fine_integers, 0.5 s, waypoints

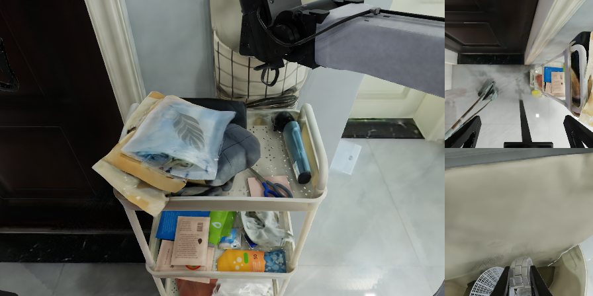R 470 -95 192, 90 -15 -41, -17 -99 -1, 23. L 269 333 221, 46 -2 -89, 1 -100 2, 95. Camera -83 -7 470, 69 1 -73, 1 -100 0
47023,-9540,19189,25573,-2294,16573,2347,26893,33255,22086,30328,211,7429,9460

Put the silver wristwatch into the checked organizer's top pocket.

46725,-9854,19322,25710,-2420,16630,3846,26882,33254,22080,30327,214,7423,9460
